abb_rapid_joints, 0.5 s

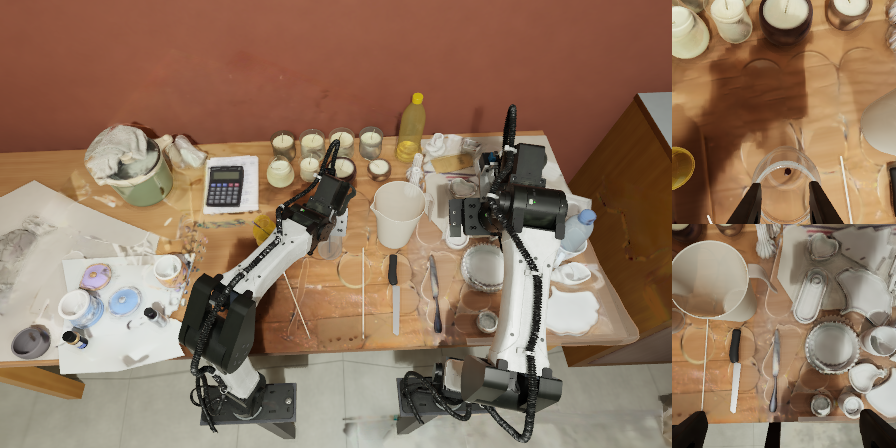R joints -13 76 98 -84 -6 -11, 271 -266 319, 47 -1 -88, -2 -100 0, 94. L joints -31 95 75 -34 -13 -18, 389 27 167, 60 -10 -79, -16 -99 0, 31. Camera -139 13 1000, 52 0 -85, -4 -100 -2
T_ROB_R: MoveAbsJ [-13.1,76.2,98.2,-84.3,-5.9,-10.6], vmax, fine, tool0;
T_ROB_R: g_MoveTo 94.0;
T_ROB_L: MoveAbsJ [-31.3,95.3,74.6,-34.0,-13.3,-17.9], vmax, fine, tool0;
T_ROB_L: g_MoveTo 30.9;

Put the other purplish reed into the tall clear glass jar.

T_ROB_L: MoveAbsJ [-29.7,81.9,70.9,-38.4,-13.8,-16.0], vmax, fine, tool0;
T_ROB_L: g_MoveTo 31.9;
